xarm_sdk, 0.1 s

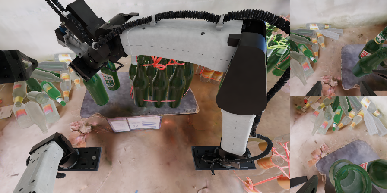R 257 210 227, 32 65 -69, 89 -45 -1, 61. L 187 323 315, 81 3 -58, 4 -100 0, 56. Camera -82 -10 543, 56 2 -83, -1 -100 -3
right.set_servo_cartesian([257.2, 209.7, 226.7, -178.8, -46.7, 62.3])
right.set_gripper_position(549)
left.set_servo_cartesian([186.6, 322.8, 314.6, 179.8, -54.4, 2.6])
left.set_gripper_position(507)

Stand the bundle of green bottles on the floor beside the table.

right.set_servo_cartesian([249.5, 190.0, 259.9, -180.0, -47.5, 62.3])
right.set_gripper_position(560)
left.set_servo_cartesian([186.8, 322.8, 314.8, 179.7, -54.5, 2.6])
